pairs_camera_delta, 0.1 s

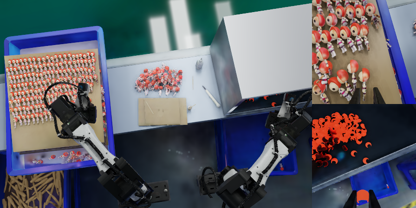R 472 35 1305, 20 -41 89, 97 23 -11, 16. L -262 7 1304, 8 -33 94, 99 9 -5, 17. Camera 1413, 0 -23 -97

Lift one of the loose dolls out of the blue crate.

R: rotation rx=+0.0 ry=+0.1 rz=+0.0 grip=-1 | L: position x=+0 y=+3 z=+6 rotation rx=-1.0 ry=+0.6 rz=-0.7 grip=-1
